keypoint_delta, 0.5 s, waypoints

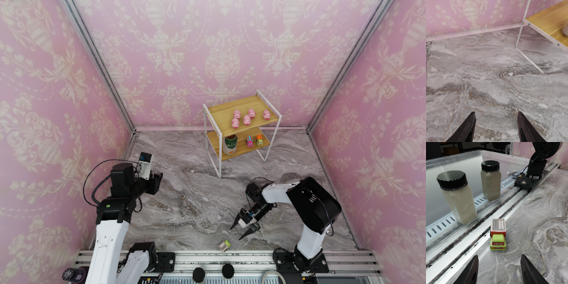R 95 845 201, -73 34 -59, -63 -1 78, 49. L -237 655 370, 22 59 78, 97 -1 -26, 49. Camera 906, -1 77 63, 100 1 0

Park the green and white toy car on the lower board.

R491507495500488499504492489 L500499498505498499496498501
